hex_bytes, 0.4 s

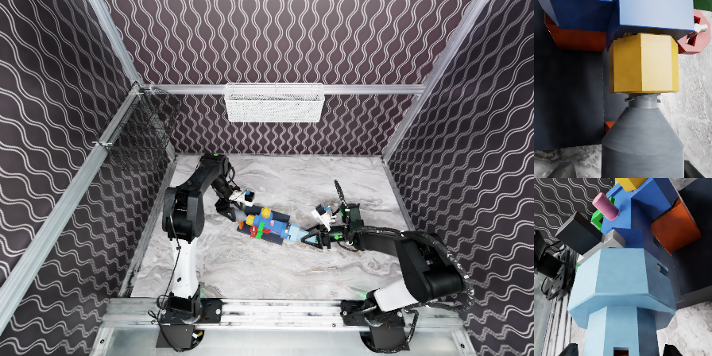R 139 788 338, -96 30 3, 22 65 72, 50. L -124 787 438, 37 86 -35, -30 -25 -92, 63. Camera 890, 0 79 62, 100 0 0

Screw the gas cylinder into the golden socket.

8008008008008008007228018057FB80D7FE811529
